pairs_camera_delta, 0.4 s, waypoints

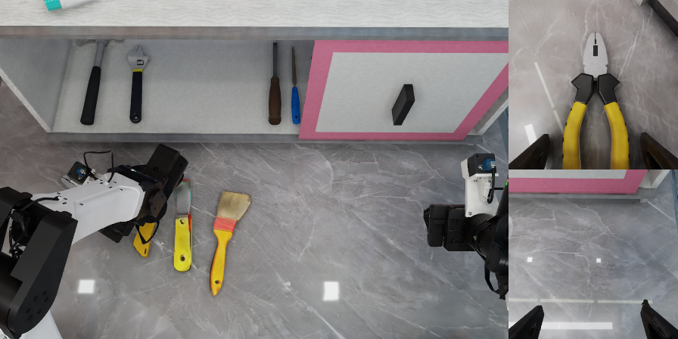R 342 77 796, 1 -18 98, 100 0 -1, 92. L -280 65 920, -58 3 81, 45 -82 36, 85. Camera 879, -1 -42 -91

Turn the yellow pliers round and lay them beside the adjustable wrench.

R: position x=+0 y=+0 z=+0 grip=+1 | L: position x=-2 y=-2 z=-1 rotation rx=+0.6 ry=-0.9 rz=+0.1 grip=+1
